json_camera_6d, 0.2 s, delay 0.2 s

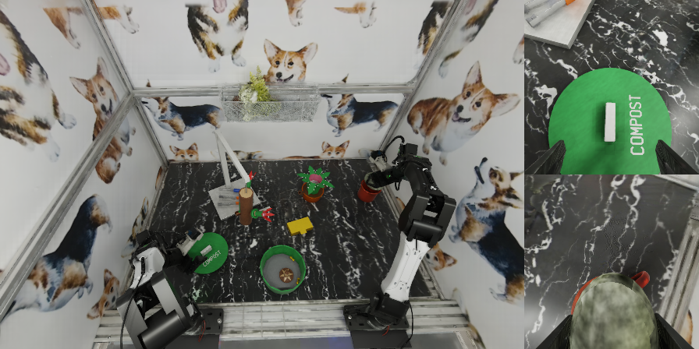R 505 26 1006, -18 24 95, 92 -29 25, 69. L -244 290 846, 51 10 85, 70 53 -48, 83. Camera 893, -1 -66 -75
{"right": {"position": [0.505, 0.026, 1.006], "rotation": [-0.337, -0.927, 0.164, 0.924, -0.292, 0.248], "gripper": 0.069}, "left": {"position": [-0.244, 0.290, 0.846], "rotation": [0.505, -0.840, -0.199, 0.696, 0.533, -0.481], "gripper": 0.083}}

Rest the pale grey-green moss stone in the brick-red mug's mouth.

{"right": {"position": [0.503, 0.038, 1.017], "rotation": [-0.332, -0.923, 0.194, 0.924, -0.277, 0.264], "gripper": 0.063}, "left": {"position": [-0.244, 0.290, 0.846], "rotation": [0.505, -0.840, -0.199, 0.695, 0.533, -0.483], "gripper": 0.083}}
